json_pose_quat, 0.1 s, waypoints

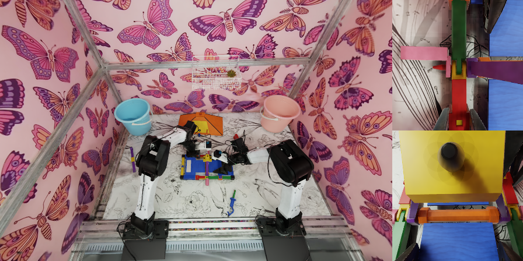R 307 -32 27, 2 82 -57, 100 -3 -1, 75. L 376 59 24, -5 -42 -91, -100 3 4, 19. Camera -118 65 872, 63 0 -78, -2 -100 -2
{"right": {"position": [0.307, -0.032, 0.027], "rotation": [0.324, -0.639, -0.615, -0.329], "gripper": 0.075}, "left": {"position": [0.376, 0.059, 0.024], "rotation": [0.167, 0.684, -0.697, 0.136], "gripper": 0.019}}

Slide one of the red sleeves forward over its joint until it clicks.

{"right": {"position": [0.305, -0.030, 0.027], "rotation": [0.320, -0.641, -0.614, -0.330], "gripper": 0.061}, "left": {"position": [0.372, 0.031, 0.028], "rotation": [0.182, 0.675, -0.700, 0.145], "gripper": 0.014}}
